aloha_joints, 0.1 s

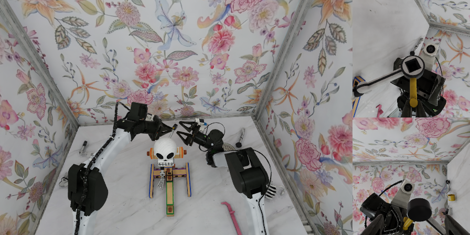R joints 13 131 74 70 -44 104, 528 -66 182, 53 84 16, 2 18 -98, 71. L joints -22 130 122 -35 41 -70, 502 -17 208, 27 -82 -51, 34 -42 84, 7. Camera -60 -28 866, 70 -3 -72, -6 -100 -2
[-0.381, 2.270, 2.134, -0.616, 0.724, -1.221, 0.08, 0.218, 2.291, 1.299, 1.226, -0.776, 1.817, 0.76]

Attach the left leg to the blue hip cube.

[-0.381, 2.270, 2.134, -0.616, 0.724, -1.221, 0.00, 0.240, 2.307, 1.332, 1.176, -0.757, 1.810, 0.77]
